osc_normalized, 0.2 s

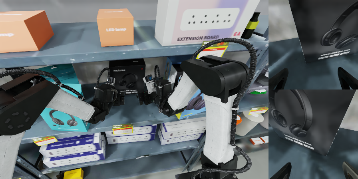R 450 -183 59, 86 33 -38, 36 -93 0, 94. L 457 -12 70, 90 -25 -35, -26 -96 -1, 93. Camera -81 -36 547, 75 -13 -65, -17 -99 0

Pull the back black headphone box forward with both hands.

[0.003, 0.001, -0.005, -0.002, 0.000, 0.006, -0.99, 0.010, -0.005, -0.002, -0.005, -0.004, -0.008, -0.99]
